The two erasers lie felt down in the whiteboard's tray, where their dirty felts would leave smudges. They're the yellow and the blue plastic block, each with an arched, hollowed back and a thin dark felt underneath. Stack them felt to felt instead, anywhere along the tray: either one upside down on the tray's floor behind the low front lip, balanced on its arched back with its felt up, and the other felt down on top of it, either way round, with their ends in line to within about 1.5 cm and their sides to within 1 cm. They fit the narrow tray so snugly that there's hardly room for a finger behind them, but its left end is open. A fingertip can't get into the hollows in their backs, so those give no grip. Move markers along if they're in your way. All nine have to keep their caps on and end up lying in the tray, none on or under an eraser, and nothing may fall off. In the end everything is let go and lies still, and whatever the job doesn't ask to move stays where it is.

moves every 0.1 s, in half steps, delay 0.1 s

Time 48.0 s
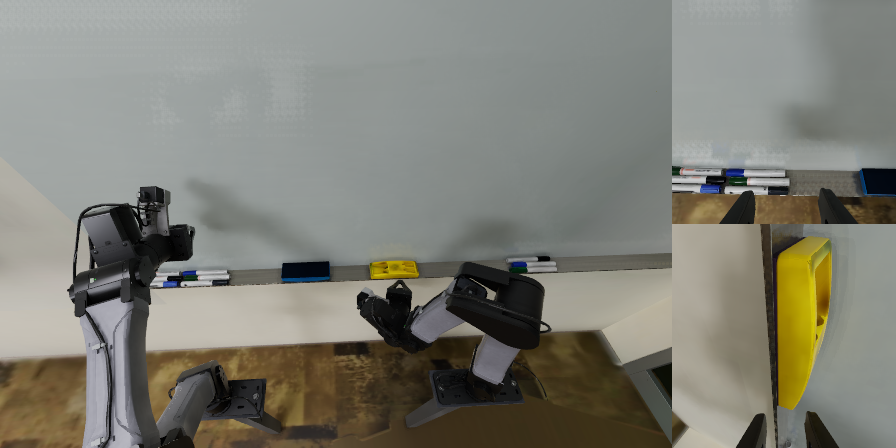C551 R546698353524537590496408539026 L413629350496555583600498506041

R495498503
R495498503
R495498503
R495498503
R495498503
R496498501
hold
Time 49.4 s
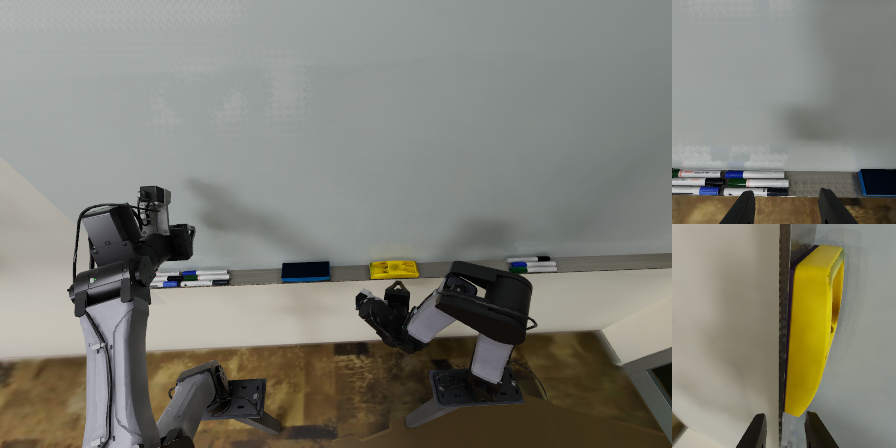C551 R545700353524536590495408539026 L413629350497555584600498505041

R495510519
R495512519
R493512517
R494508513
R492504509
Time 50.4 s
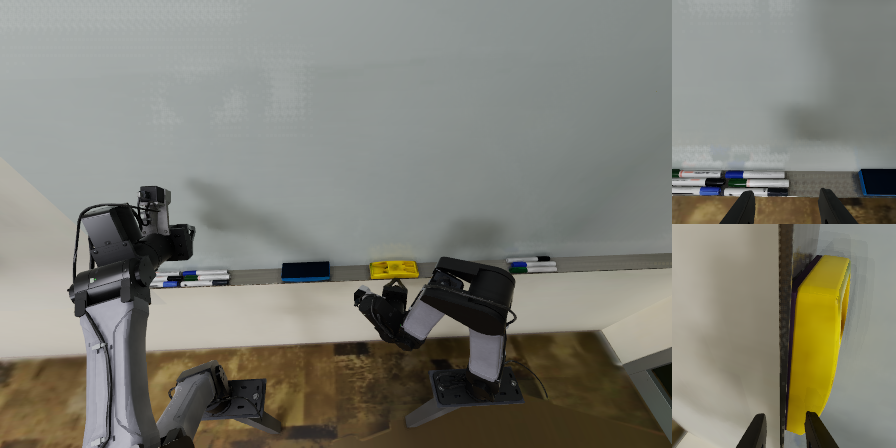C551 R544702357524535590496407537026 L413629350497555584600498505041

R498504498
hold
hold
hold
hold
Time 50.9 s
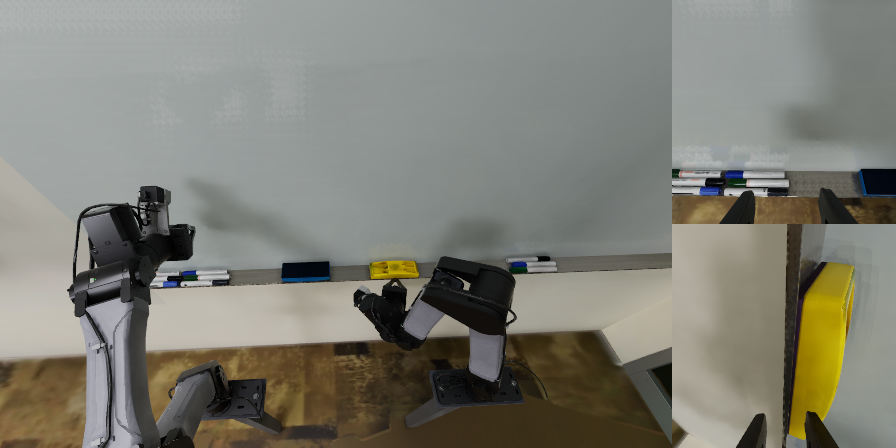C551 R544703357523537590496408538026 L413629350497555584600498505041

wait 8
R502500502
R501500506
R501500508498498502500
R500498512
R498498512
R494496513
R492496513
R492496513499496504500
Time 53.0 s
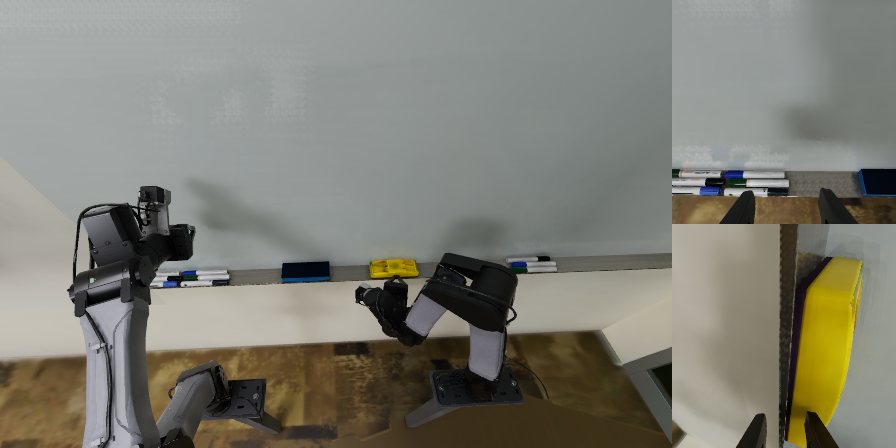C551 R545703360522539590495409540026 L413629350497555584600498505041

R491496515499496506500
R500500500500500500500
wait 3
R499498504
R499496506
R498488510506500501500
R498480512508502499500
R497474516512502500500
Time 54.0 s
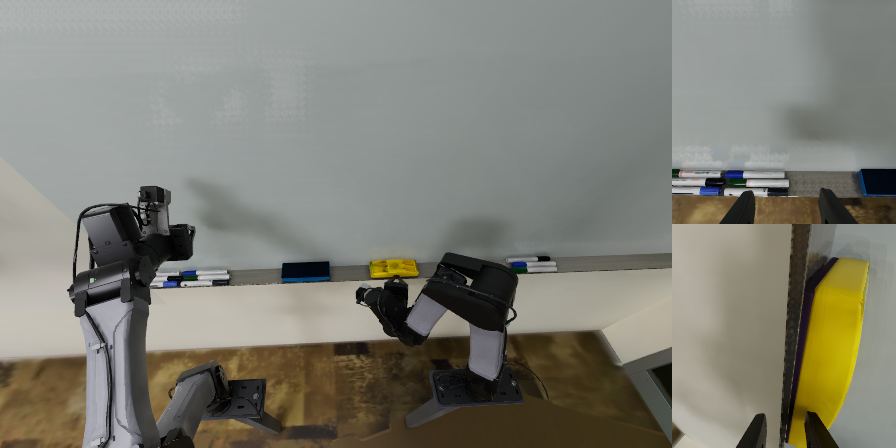C551 R545703360521539590493409541026 L413629350497555584600498505041

R497466518516504503500
R497460520520506503500
R496454524521506506500
R496450522523510506500
R496446522525512508500
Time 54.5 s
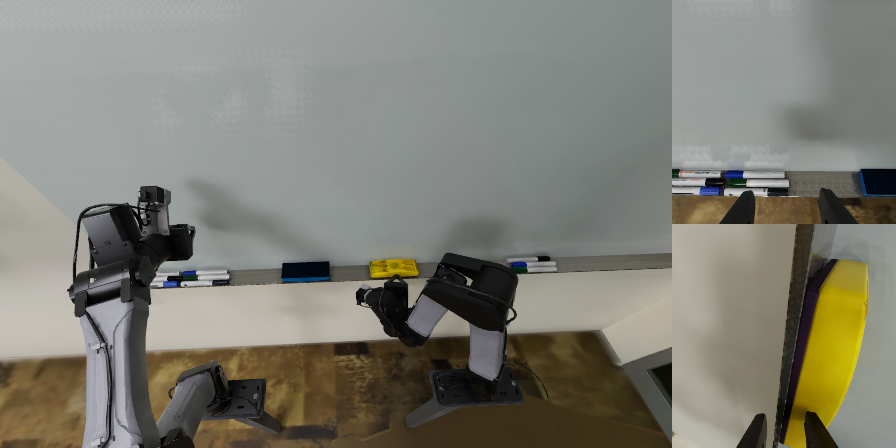C551 R545702360520538590489409541026 L413629350497555584600498505041

R497442520529514509500
R497438520531514509500
R497436518533516512500
R497438518531516511500
R495450515524514512500
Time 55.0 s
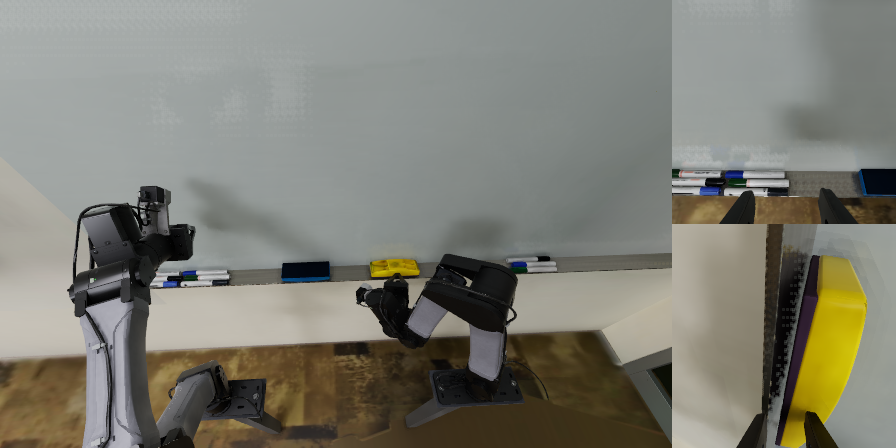C551 R545699360523533592488407536025 L413629350497555584600498505041

R496466513518510513500
R494478511510506512500
R492482511509506510500
R494484509509504510500
R494484509507504507500
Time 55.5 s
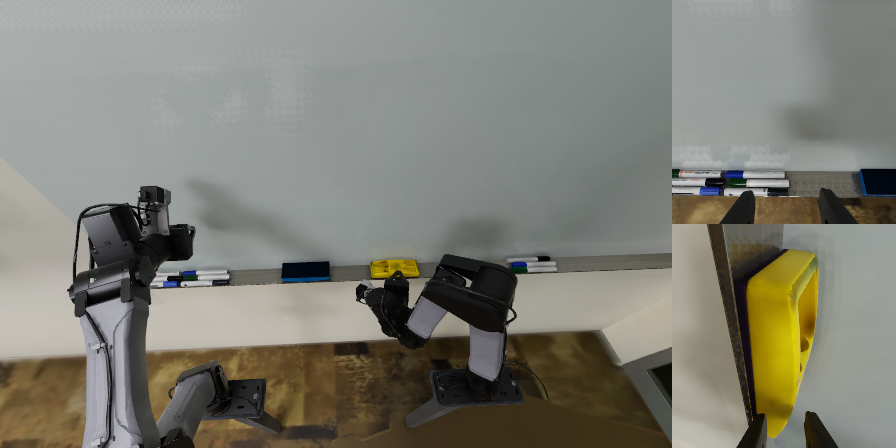C551 R545697361524529593491406532025 L413629350497555584600498505041

R494484509507504507500
R494486509507504507500
R494486509507504507500
R494486509507504507500
R497488508507504507500
R499490504505504505500
R502494502
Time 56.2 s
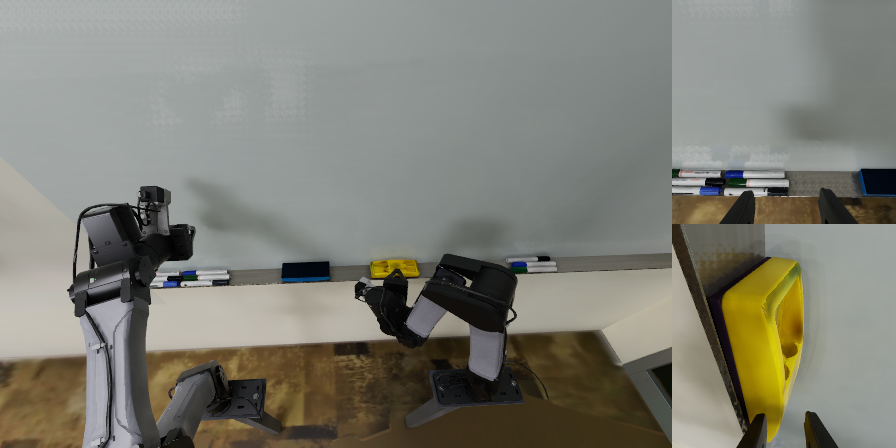C551 R544696361524528593493405530025 L413629350497555584600498505041

hold
hold
hold
hold
R499502492500502500500
R501504484502504500500
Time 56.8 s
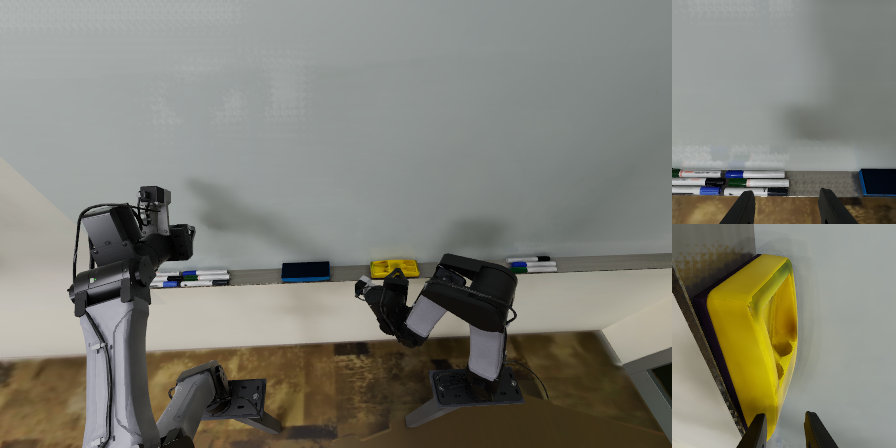C551 R545695362525526593495404528025 L413629350497555584600498505041

R500512478498502498500
R500522474495500495500
R500530478489496494500
R501534482485496493500
R502536486483494493500
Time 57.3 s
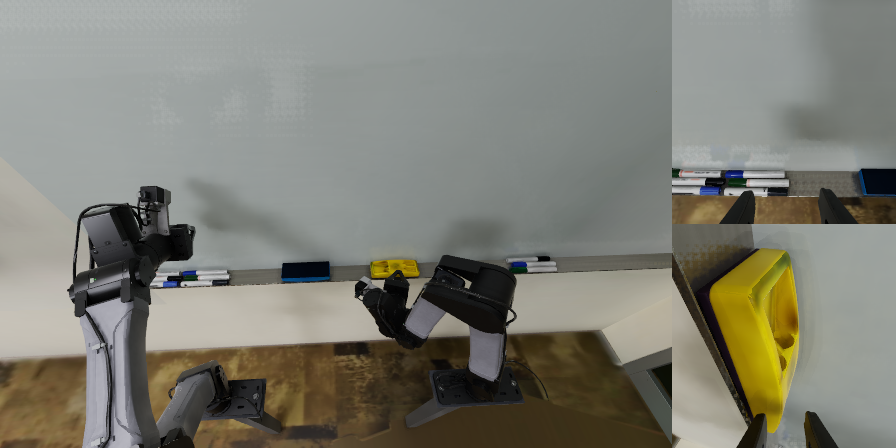C551 R545696360527526593499404527025 L413629350497555584600498505041

R498534488483492493500
R498536489483490495500
R493538491480488497500
R493540493478488496500
R497538491480490497500
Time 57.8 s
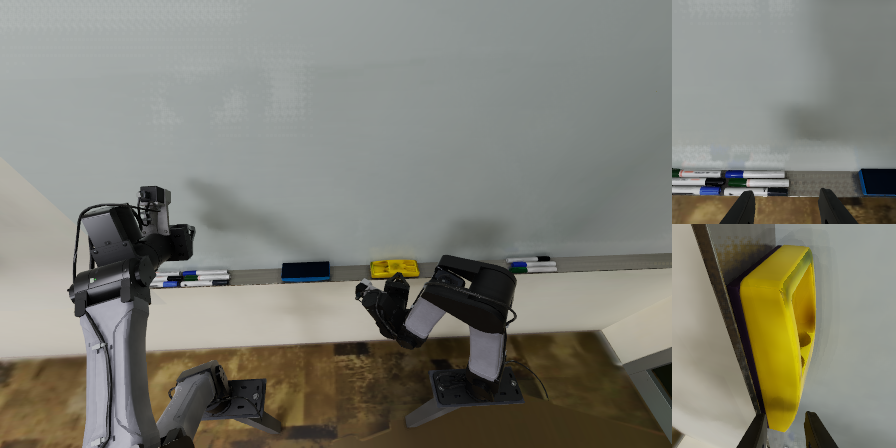C551 R545698359526530592499405531025 L413629350497555584600498505041

R497532493483490495500
R497526493487492496500
R497524491487492494500
R497524491489492494500
R499524492489492494500
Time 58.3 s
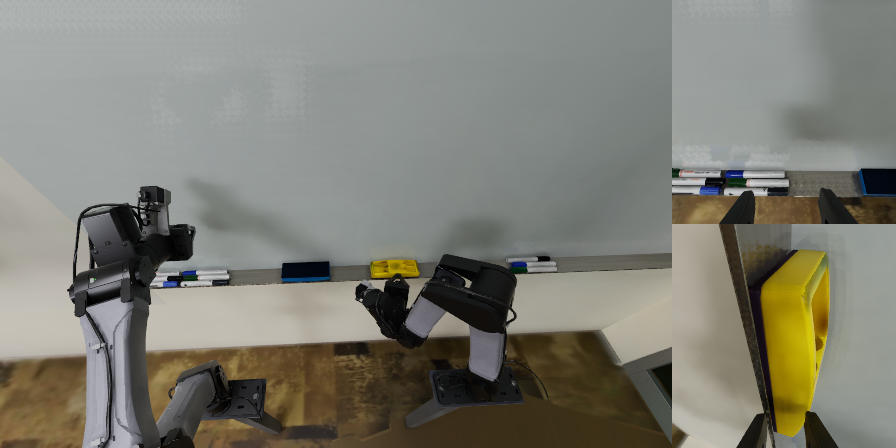C551 R545700359525533591499406534025 L413629350497555584600498505041

R499520492489494494500
R503518492491496494500
R505514495493498493500
R503508496
R503504496
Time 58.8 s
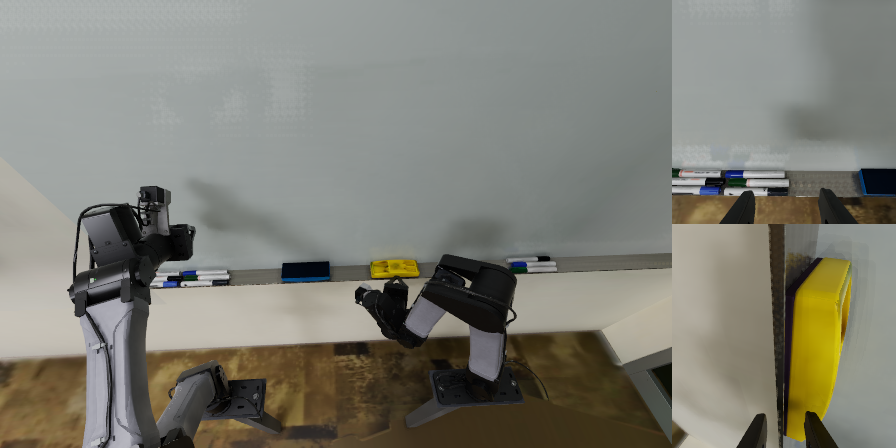C551 R545702359523537590497408538025 L413629350497555584600498505041

hold
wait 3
R499494506502500502500
R498492510504498503500
R496492513
R495492515502496502500
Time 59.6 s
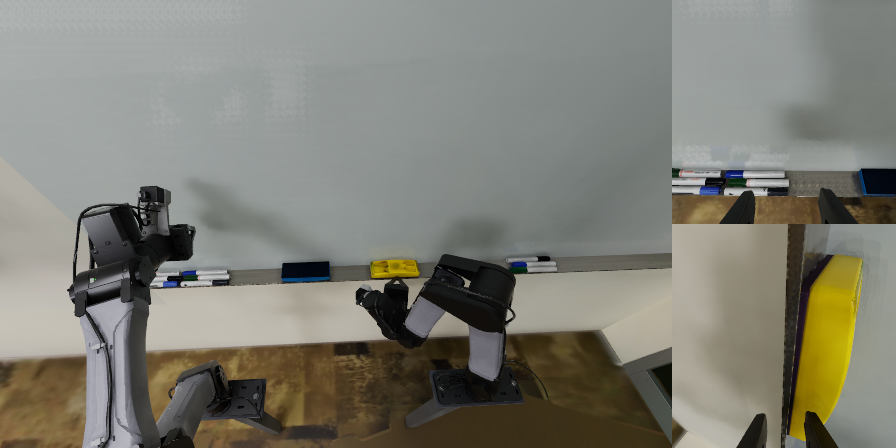C551 R545703358523537590495408539025 L413629350497555584600498505041

R495494515
R493494515499494504500
R494494513501494504500
R492494513501496504500
R492492513503496505500
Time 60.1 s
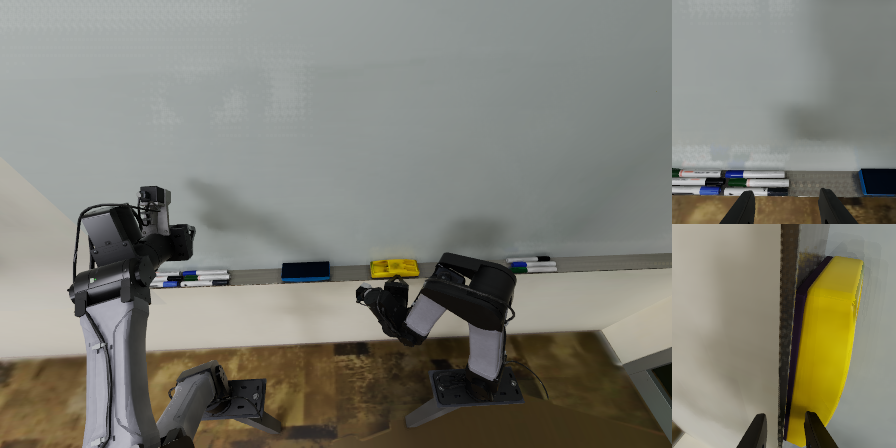C551 R545703360523538590495408540025 L413629350497555584600498505041

R492492511503496507500
R492492511503496507500
R492492511503498507500
R492492511503498507500
R492492511503498507500
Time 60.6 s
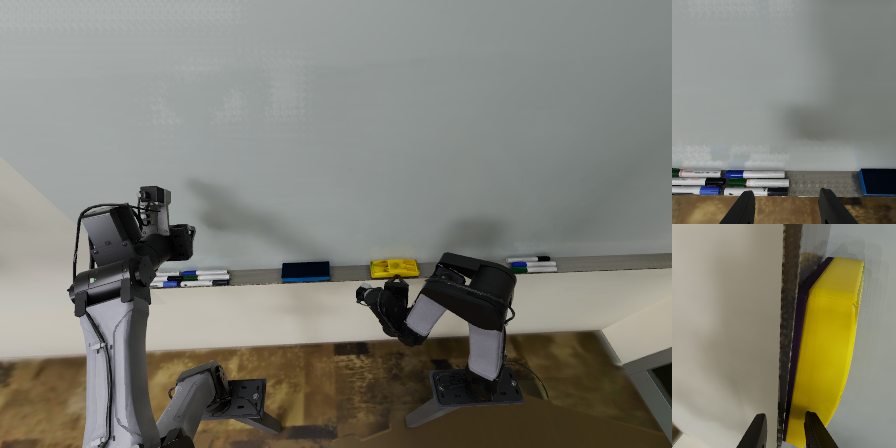C551 R545703360522538590494409540025 L413629350497555584600498505041

R492492511503498507500
R492492511503498507500
R497486508506500503500
R499482506508504499500
R499470508512504498500
R500460512518506499500
R499450516522508500500
R499440520528510503500
R498430522532512505500
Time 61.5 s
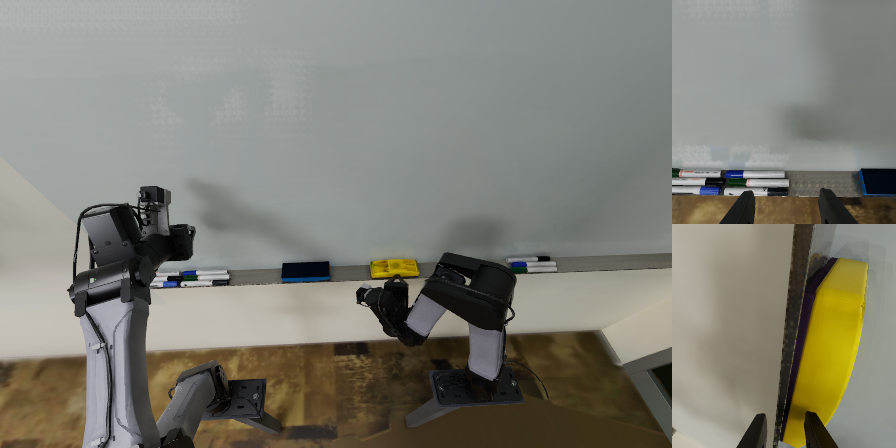C551 R545702360522537590489409540025 L413629350497555584600498505041

R496422524535514508500
R496426524535514512500
R496430524532514515500
R494442521527514519500
R495452519523512520500
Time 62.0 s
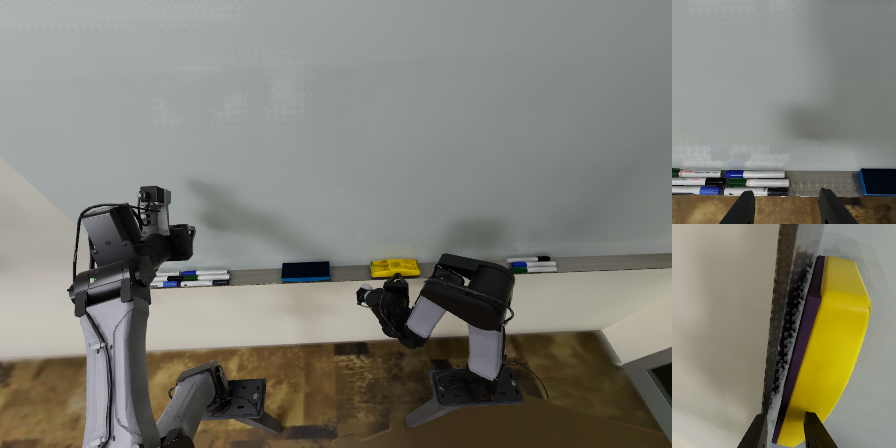C551 R546700360524532592484408537025 L413629350497555584600498505041

R495458519521512520500
R495458519521512520500
R495458519521512520500
R495458519521512520500
R495458519521512520500
R495458519521512520500
R495458519521512520500
R495458519521512520500
R495458519521512520500
R494444521527514519500
R494432525531514519500
R494432525531514519500
R494438523529512519500
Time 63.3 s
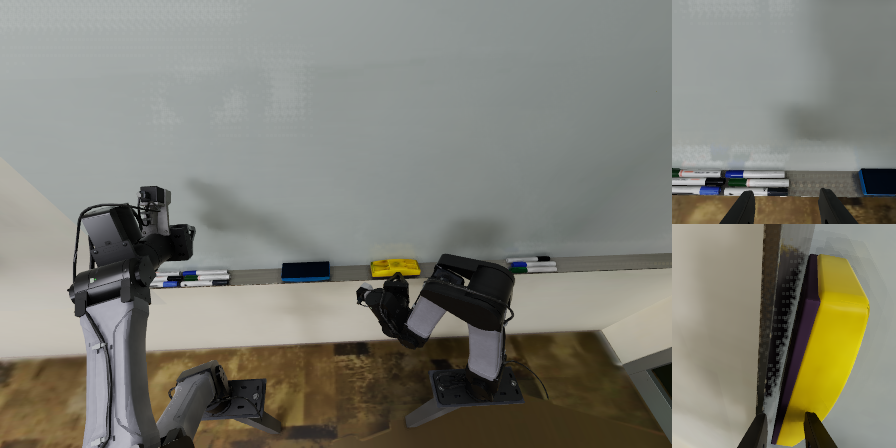C551 R546699360524530592484408535025 L413629350497555584600498505041

R494444523525512520500
R492454521521510520500
R493462517516508515500
R496470513512506510500
R499480508507504507500
